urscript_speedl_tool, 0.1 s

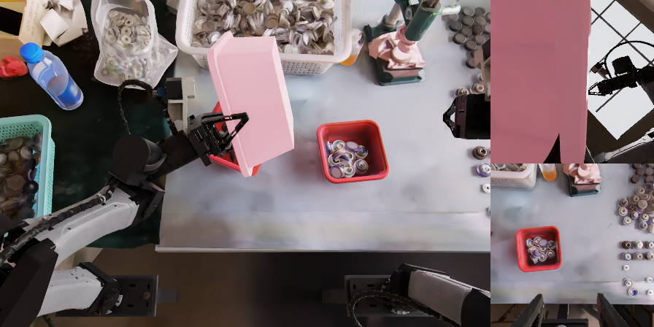R 360 553 279, -1 90 44, 100 0 1, 52. L -10 573 289, 89 -21 40, 14 -71 -69, 9. Camera 863, 0 94 34, 100 1 0

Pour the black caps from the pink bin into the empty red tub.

speedl(in_tool([0.000, 0.000, 0.000, 0.00, 0.00, 0.00]), a=5) # right
rq_move(112) # right
speedl(in_tool([0.001, -0.004, -0.020, -0.02, 0.08, -0.03]), a=5) # left
rq_move(255) # left
